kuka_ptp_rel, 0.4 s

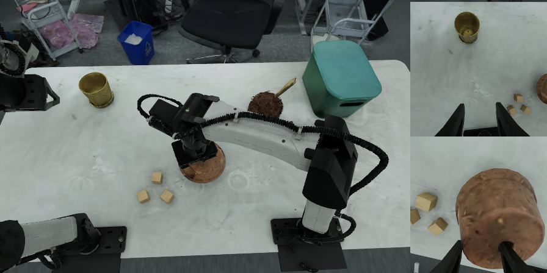R joints 60 109 93 -72 2 41, 191 6 116, 6 2 -100, 33 -94 0, 49. L joints 11 77 97 -84 10 11, 277 336 296, 45 -8 -89, -5 -100 7, 40. Camera -59 -8 728, 46 -3 -89, -4 -100 1

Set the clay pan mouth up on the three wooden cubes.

R: PTP_REL {A1 -2.90, A2 -2.51, A3 6.66, A4 -4.64, A5 -3.37, A6 6.23}
R: GRIP(6.7)
L: PTP_REL {A1 -1.94, A2 2.34, A3 -1.47, A4 1.14, A5 10.42, A6 -5.03}
L: GRIP(40.0)
